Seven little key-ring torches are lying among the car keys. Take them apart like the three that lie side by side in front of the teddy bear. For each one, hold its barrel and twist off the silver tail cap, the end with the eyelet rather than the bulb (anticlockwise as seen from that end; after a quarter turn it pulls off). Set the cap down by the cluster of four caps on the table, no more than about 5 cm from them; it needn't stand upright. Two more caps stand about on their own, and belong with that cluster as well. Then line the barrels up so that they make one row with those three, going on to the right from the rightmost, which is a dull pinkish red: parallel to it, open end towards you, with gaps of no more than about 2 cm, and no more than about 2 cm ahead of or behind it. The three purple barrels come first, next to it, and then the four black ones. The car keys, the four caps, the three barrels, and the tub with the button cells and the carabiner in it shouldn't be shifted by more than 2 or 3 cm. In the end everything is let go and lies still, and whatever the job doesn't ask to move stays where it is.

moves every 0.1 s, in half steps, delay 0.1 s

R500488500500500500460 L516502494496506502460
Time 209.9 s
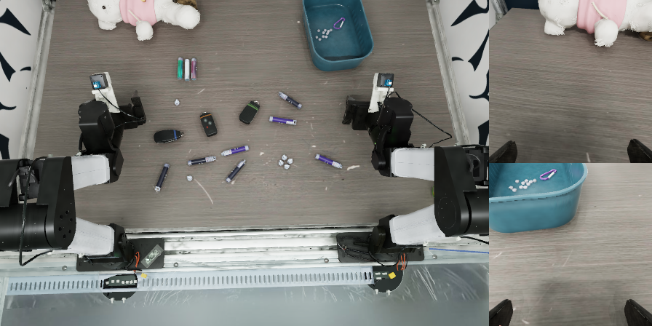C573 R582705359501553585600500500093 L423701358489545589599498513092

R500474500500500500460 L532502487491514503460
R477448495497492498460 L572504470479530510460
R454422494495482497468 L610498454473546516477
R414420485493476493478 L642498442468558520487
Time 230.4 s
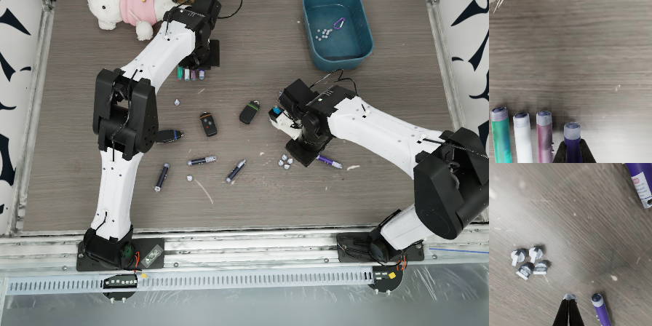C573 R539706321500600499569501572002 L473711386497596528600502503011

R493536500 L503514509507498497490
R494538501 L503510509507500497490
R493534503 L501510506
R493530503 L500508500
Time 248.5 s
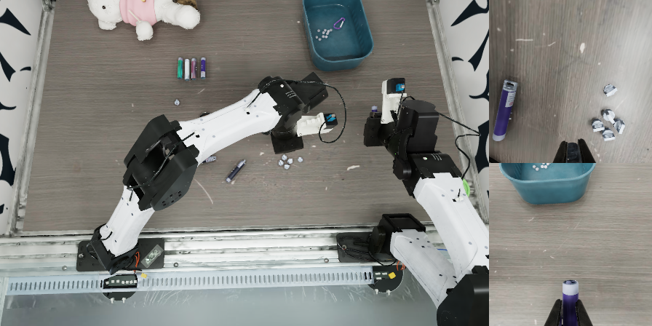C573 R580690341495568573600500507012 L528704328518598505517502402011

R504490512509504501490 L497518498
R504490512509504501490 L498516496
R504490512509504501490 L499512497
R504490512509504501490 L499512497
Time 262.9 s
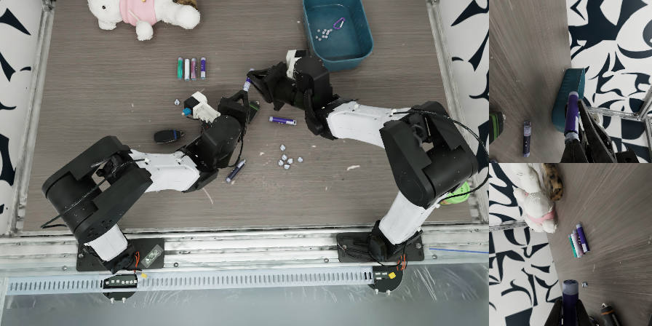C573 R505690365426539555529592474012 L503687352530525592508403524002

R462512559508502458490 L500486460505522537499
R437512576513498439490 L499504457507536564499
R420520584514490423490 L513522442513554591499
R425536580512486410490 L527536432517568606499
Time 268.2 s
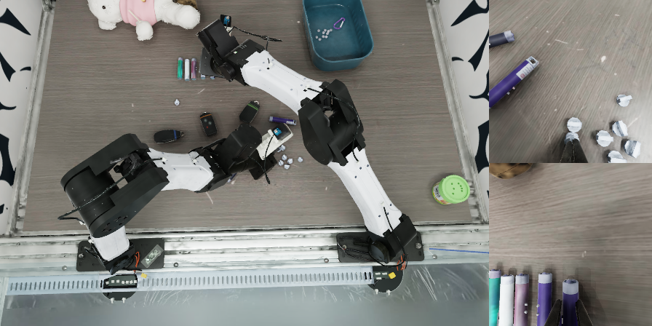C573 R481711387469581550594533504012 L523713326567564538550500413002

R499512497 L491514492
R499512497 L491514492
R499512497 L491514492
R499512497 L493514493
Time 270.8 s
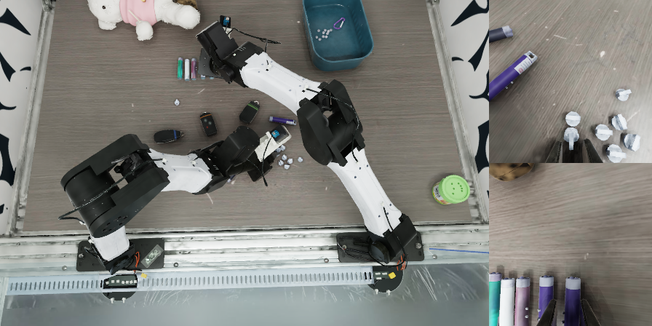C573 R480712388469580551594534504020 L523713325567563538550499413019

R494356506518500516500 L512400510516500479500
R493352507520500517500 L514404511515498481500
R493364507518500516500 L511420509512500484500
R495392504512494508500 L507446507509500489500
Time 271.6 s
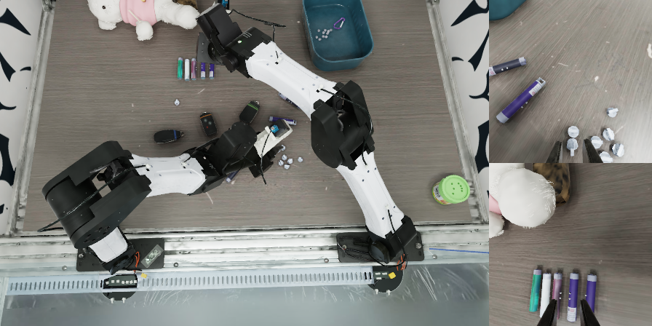C573 R480695387465577554593533514020 L524704326571557541550500413019

R618464398505402448500 L502438508501490498500
R636474392507402459500 L467430529491474511500
R625478398509402470500 L435426553481458521500
R613492399510402480500 L394442569473452528500
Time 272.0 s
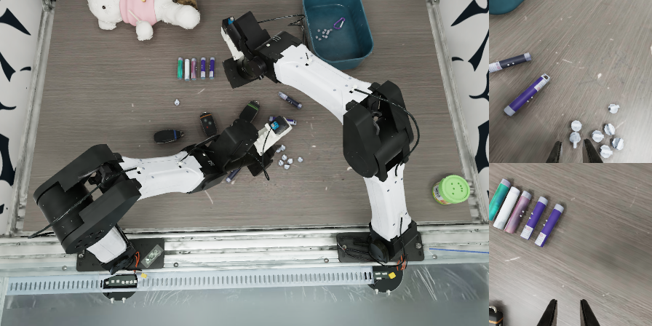C573 R500697370470589535585508552020 L522701327567562542554500416019

R602500404510400488500 L357470579468448532500
R588510414513392494500 L334500574465452532500
R578516424512386500500 L334510562465458532500
R542506453513400506500 L345504560467464526500
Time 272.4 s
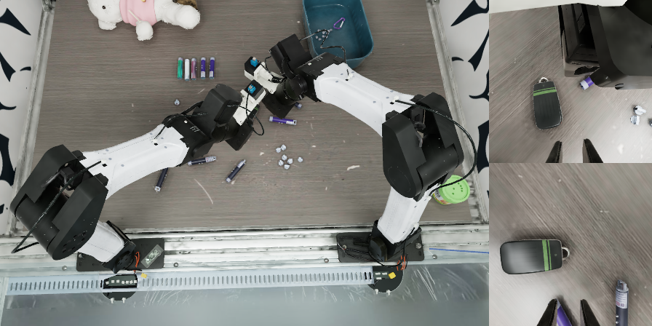C573 R521705353469594518554502584020 L501698340545577546574498433019

R513496473512416510500 L354498561470468524500
R491478487512444515500 L360510562467470522500
R488478490507464514500 L360526555462470523500
R489478491502480511500 L371538545457468522500
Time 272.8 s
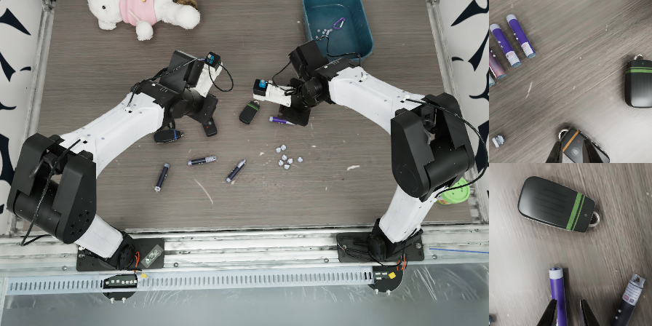C573 R525708349465593509522498598020 L476699353525588541587498451019

R490478494501488510500 L382538539455464521500
R492478495501492510500 L420530520459468519500
R493478496500494512500 L450524504465472518500
R493478496498494511500 L474508488476482511500
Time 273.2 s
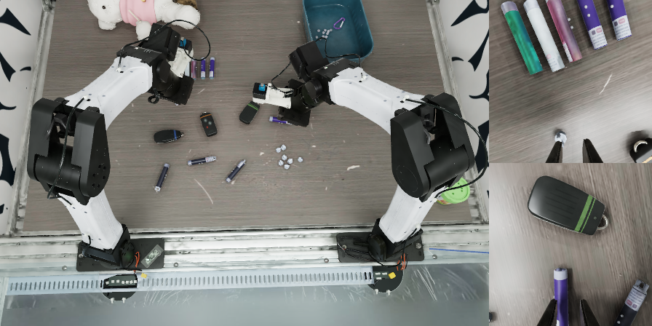C573 R525708348464593509517497599020 L460707361511596525594498467019

R492478495498494511500 L483496486487488509500
R493478496499494509500 L488488490494492506500
R493478496499496509500 L492484497498494503500
R493478496499496509500 L494484501
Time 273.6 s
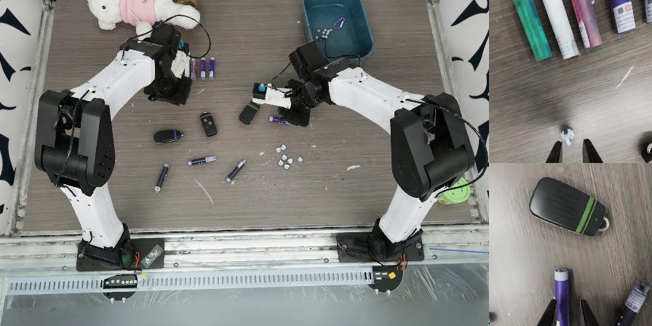C573 R525708348463593508516497599020 L458709359507598517596499471019

R493478496499496509500 L496482502
R495478497499496509500 L497482505
R495478497499496509500 L497482505
R495478497499496509500 L497482505
R493478496499496509500 L497482505
R493478496499496509500 L497482505
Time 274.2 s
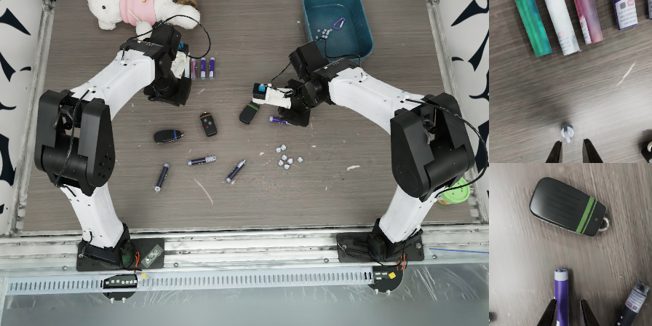C573 R525708348463593508516497599020 L458709358506598516596499472019

R495478497499496509500 L497482505
R495478497499498509500 L497482505
R497478498500498507500 L497484505
R497480498500498507500 L498486503
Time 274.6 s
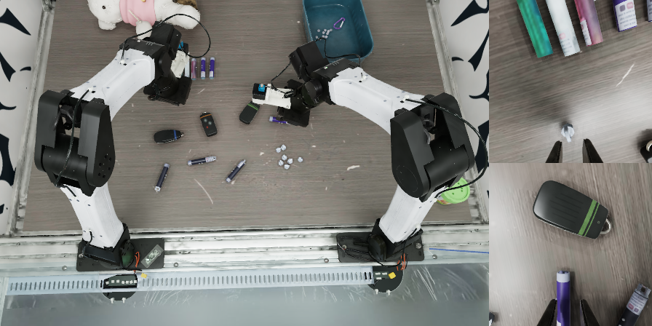C573 R524708348462592508515498599020 L458708359506598516596499472019

R497480498500498507500 L497486505
R497480498500498507500 L498488503
R498480499500498507500 L498490503
R497480498500498507500 L497490501
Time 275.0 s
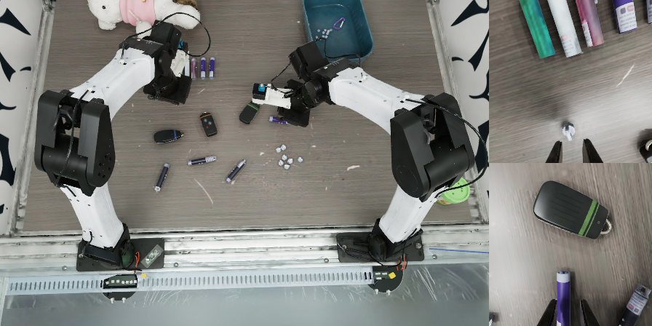C573 R524708348462592508515498599020 L458708359506598516596499473019

R498480499 L499490502
R498480499 L498490503
R498480499 L498490503
R500480500 L498490503
R500480500 L498490503
R500480500 L498490503
R500482500 L499492502
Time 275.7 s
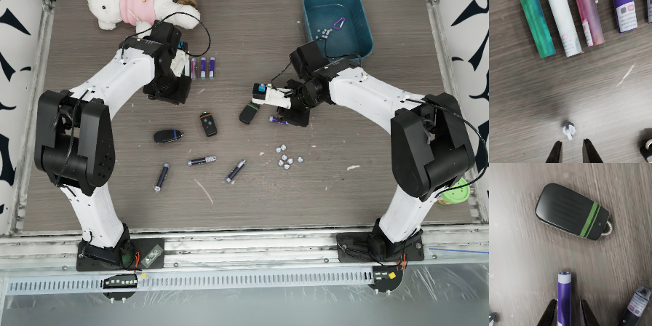C573 R524708348461592507515499599020 L458708359505598516596499473019

R500480500 L499494502
R500482500 L500496500
R498484499 L500494500
R498486499 L500494500
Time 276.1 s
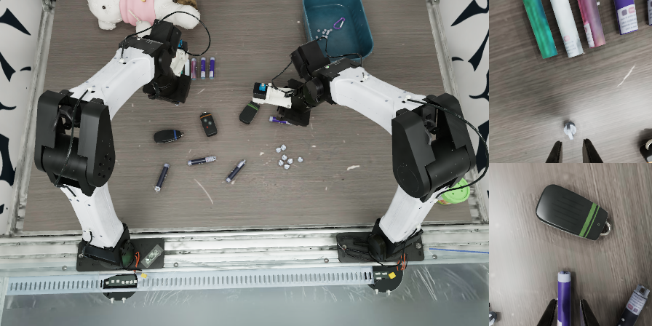C573 R524707348461592507515499599020 L458707359505598517596500473019

R500486500 L500494500
R498492499499500502521 L499500502502500501515
R498498499499500502521 L499506502500500500515
R497504498497500501511 L499510502500500500508
R497504498 L499512502
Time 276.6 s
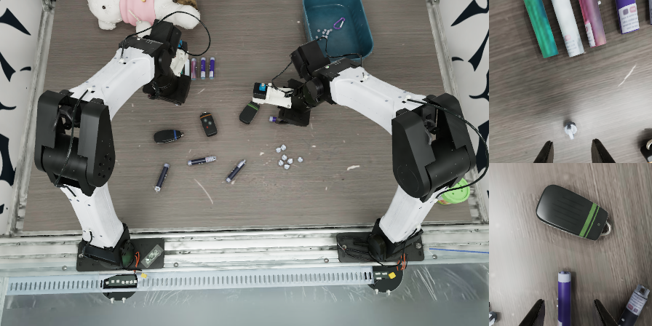C573 R524707348460592507515499599040 L458707359505599516596500473034

R497508498 L498518503
R495512497 L496524502497500501500
R495514497 L496526502
R498520496496502500500 L494530501
R499526494492502497500 L496530500496500502500
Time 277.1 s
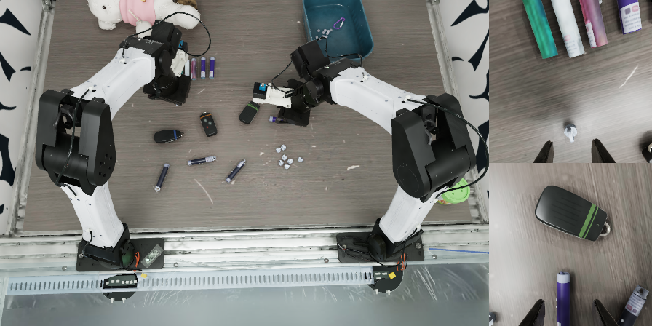C573 R524707348460591508515498599040 L458708359505599516596500473034

R500528496492502497500 L496528500
R502530494491502496500 L495530497494500501500
R502528494492502497500 L495532497494500501500
R502526494492502497500 L495530497494500501500
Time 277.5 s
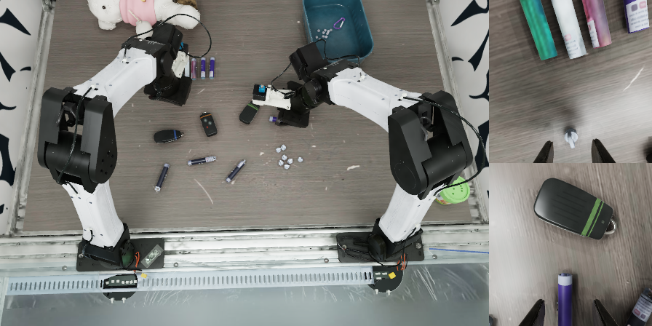C573 R524710348461592506515500599040 L458710359504599515596500473034

R502528494492502497500 L495530497494500501500
R503530492491502496500 L495530497494500501500
R503530492491502496500 L495530497494500501500
R503530492491502496500 L495526497
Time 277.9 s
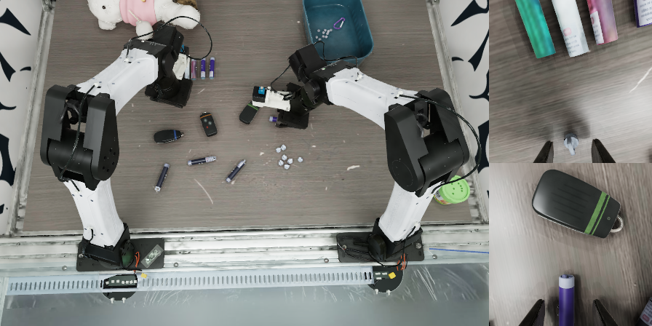C573 R524712347462592504515502599040 L457712359503599513596500473034

R503530492491502496500 L497520498
R500500500500500500500 L500500500
hold
R501500498
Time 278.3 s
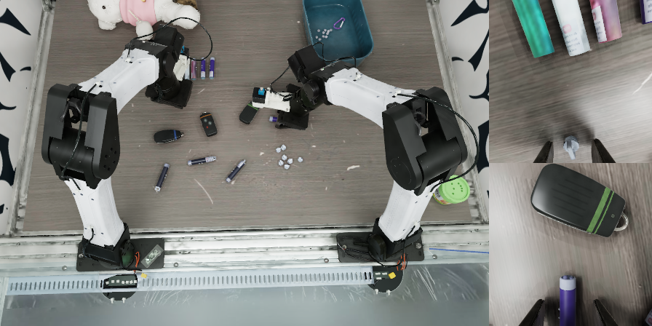C573 R525713347462593503515503599040 L457713359503599512596500473034

L498504499
L499512494
L499518494
L499520494496500502500
L497526491493500503500
L496530488492500502500
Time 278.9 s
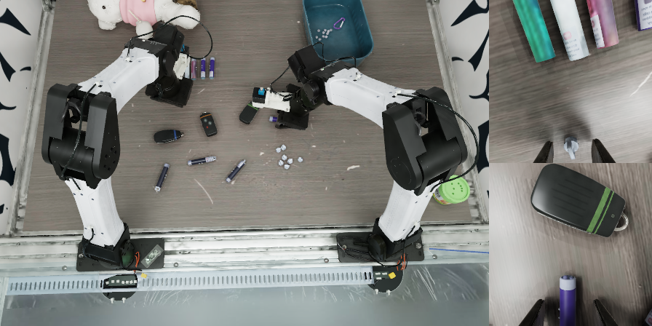C573 R525713347462593503515503599040 L458713359503599512596500473034

L498528489492500502500
L498528489492500502500
L500500500500500500500
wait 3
R500500500500500500460 L500500500500500500466
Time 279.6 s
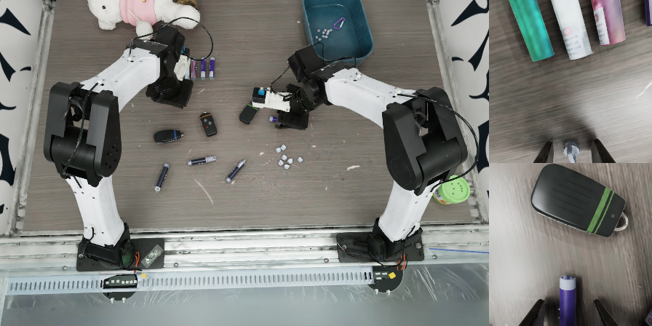C573 R525713347462593503515502599040 L457714359503599511596500473034

R500500500500500500460 L500502500500500500466
R501500498498500499483 L500502500500500500487
R501500498498500499490 L500500500500500500491
R501500498498500499490 L500500500500500500491
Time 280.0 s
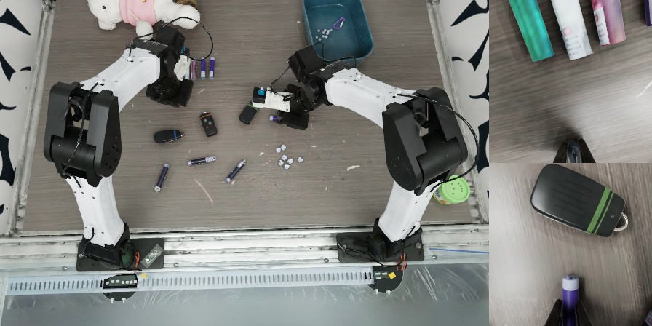C573 R525713347462593503515502599011 L457714359503599511596500473011

R501500498498500499490 L500502500500500500491
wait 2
L501476506507500497491
L502450511514500497491
R496474507507500504490 L503426514520500494491
R494448513515500507490 L504402519526500493491
R491424518520500510490 L506406513523504494491
R489408521525500513490 L508424505514510497491
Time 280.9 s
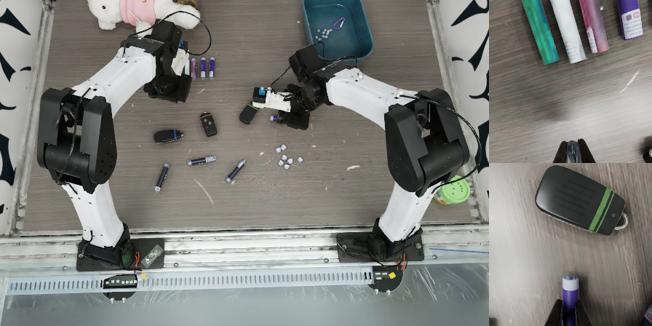C573 R525710347462592504515501599011 L458706360505598518596500473011

R491422518521506511490 L541446484506524499491
R493440515515510507490 L576456463500538500491
R518452509512542508490 L613462442500544500491
R542456505513570509490 L637464431501546498491
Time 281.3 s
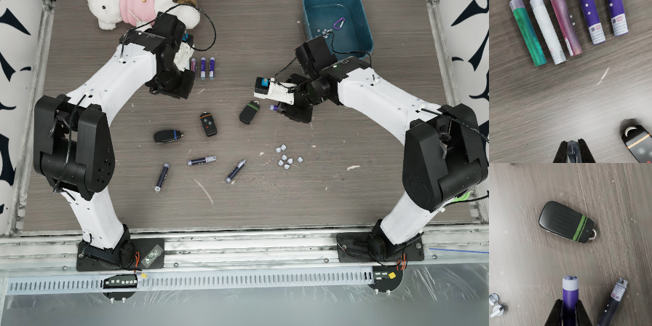C573 R524700348458590514518494598011 L464701359506598519594501465011

R585456500519596515490 L641468432502540497491
R618452509526612519490 L638472434502534497491
R638458515530612524490 L635480437502528497491
R653462525531610525490 L634494436501524498491
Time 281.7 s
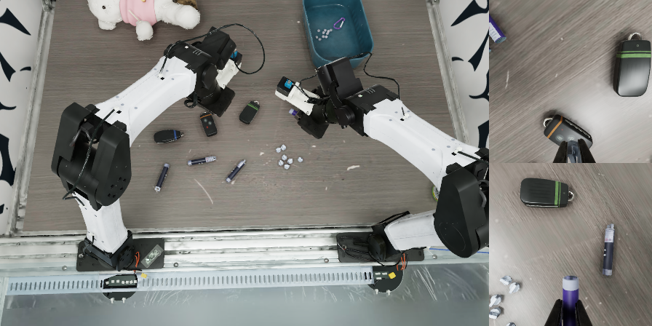C573 R538696342465587534556491583011 L487697348511598517582500443011

R653466525535604527490 L633512433497524501491
R652466519535598527490 L630526434495524504491
R640464519537590528490 L628530435495524504491
R631462518537584528490 L629530436497526505491
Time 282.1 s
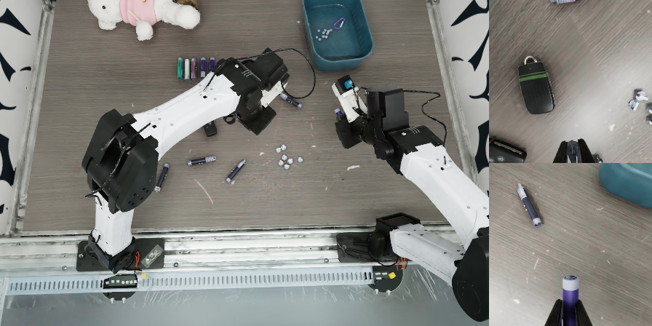C573 R563694340480579558590492542011 L511698338515598515572500430011

R597464519534564522490 L614534440497530505491
R568466520530548517490 L605538444497532505491
R535470523524528511490 L565540461496530507491
R518474524520518506490 L538538474497530505491
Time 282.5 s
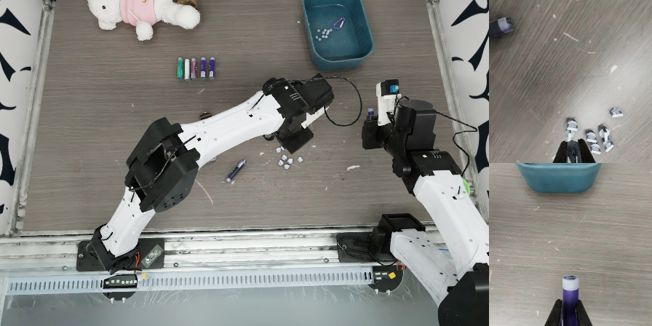C573 R578692339493572569599499511011 L531703329516598512560500420011

R514476523517512504490 L512526484497522505491
R512476522514510500490 L504514491498514503491
R511478519514508500490 L504508493499510502491
R511478519514506500490 L504508493497506501491
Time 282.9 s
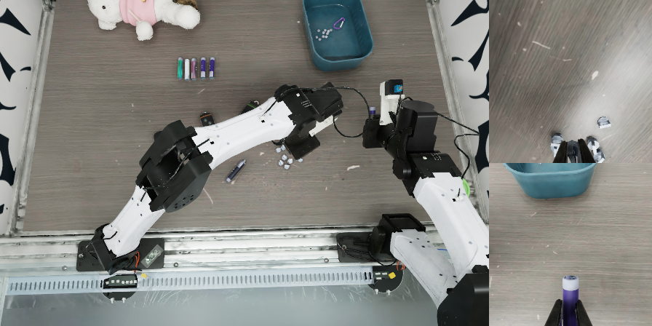C573 R579691340494570571600501508011 L534706327515598511553501415011

R509478520513506499490 L503508495497506501491
R509478520513506499490 L503508495
R509478520514506500490 L503508495
R509478520513506499490 L504508493
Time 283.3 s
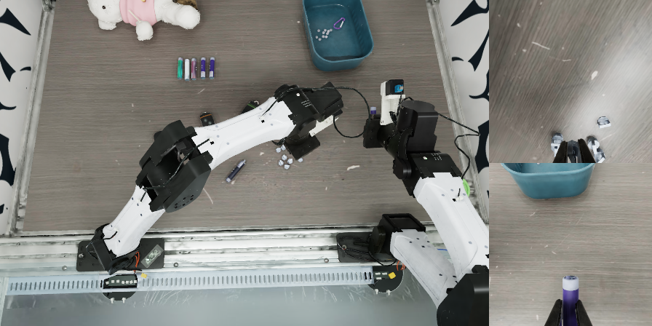C573 R579691340494570571600501507011 L534706327515598511552501415011

R507478519513506499490 L504510493
R507478519513506499490 L504510493
R509478520513506499490 L502510494
R509478520513506499490 L503510495
R509478520513506499490 L502510494
R509478520513506499490 L503510492
R509478520513506499490 L504510493
R509478520513506499490 L503510492
R509478520513506499490 L502510494
R507478519513506499490 L502510494
R505480518513504499490 L503510495
R505484515510504499490 L503510492
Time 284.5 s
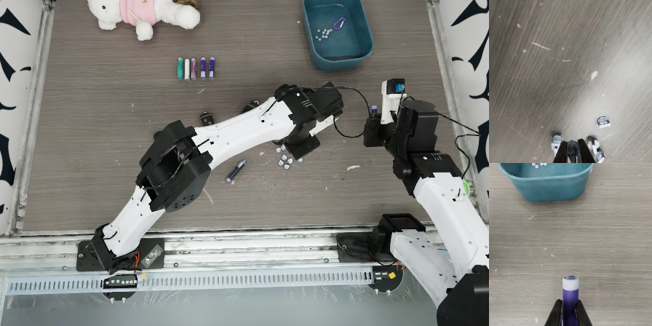C573 R580691340495569572600501506011 L534705327515598511552501414011

R504488512508502498490 L503510492
R503490509507502500490 L504510493
R505490508506502499490 L502510494
R503492507 L502510494
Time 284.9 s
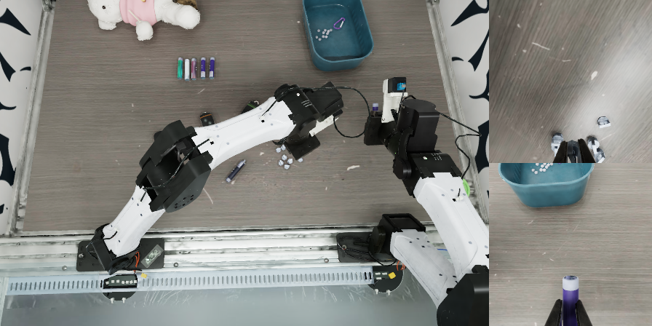C573 R580690341496568574600501506011 L534705327515598511552501414011

R503492507 L503510495
R503492507 L504514493
R503492507 L506518494
R503492507 L507524493
R503492507 L508528491496506502491
R503492507 L508526491497506501491
R501494506 L506528494497506501491
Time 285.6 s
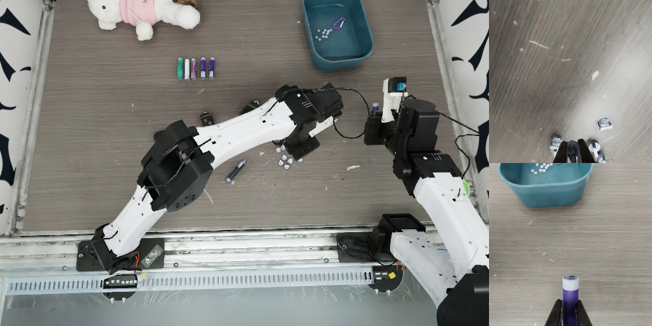C573 R580690341496568574600500505011 L534707327514599510552501414011

R501494506 L506528494497504501491
R501494506 L504528493496504502491
R502496504 L503534492495504504491
R501496503 L501534491495504504491
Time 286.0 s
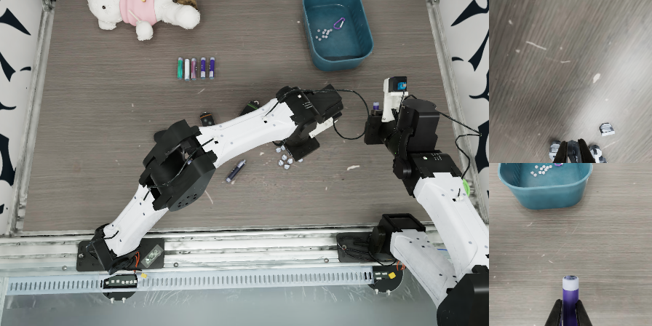C573 R580689342496567574600500505011 L534709327513599510551501414011

R501496503 L503528492496504502491
R501496503 L503526492496504502491
R502496504 L501528491496504502491
R501496503 L501530491495504504491
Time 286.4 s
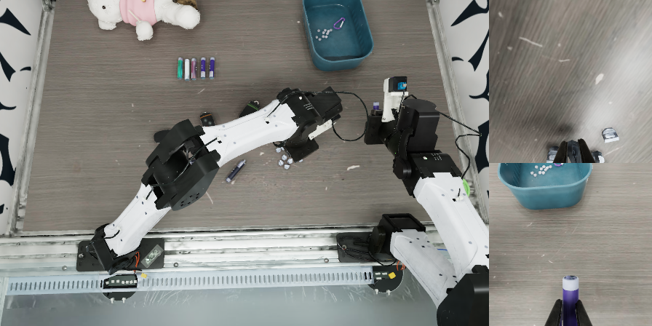C573 R580689342496567574600500505011 L533711327512599509551501414011

R501496503 L501532491495504504491
R501496503 L501534491495504504491
R501496503 L501528491496504502491
R501496503 L501526491496504502491
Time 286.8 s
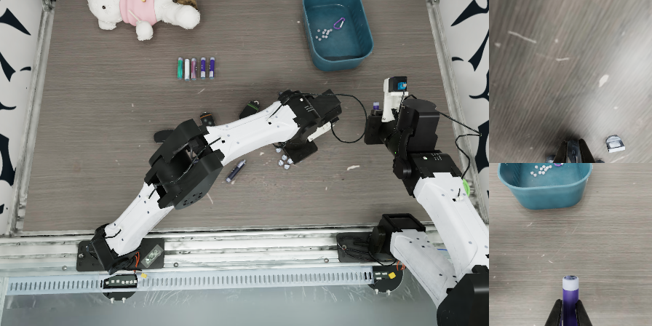C573 R580689342496567574600500505011 L533714326510599507551501414011

R501496503 L500500500500500500491
R501496503
R501496503
R501496503
R501496503 L502496497498502499514
R501496503 L504492498499502497510
R501496503 L508462503505500492508
R501496503 L513434506509500487500
